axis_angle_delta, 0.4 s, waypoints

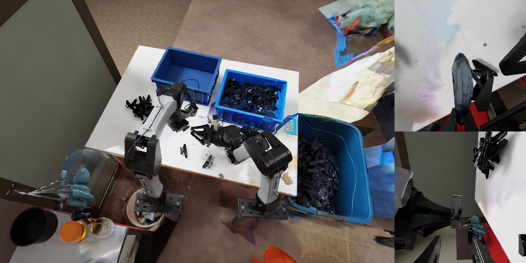R 300 91 131, 28 96 -2, -3 -1 -100, 37. L 304 164 137, -1 0 -100, -74 -68 1, 11. Camera -133 43 959, 46 3 -89, 5 -100 -1

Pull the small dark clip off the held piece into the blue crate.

right position: 0.5 1.9 0.1; rotation: 0.18 -0.23 0.96 0.7; gripper: 3.8
left position: 0.1 0.0 -0.1; rotation: 0.54 -0.21 0.81 0.6; gripper: 0.0
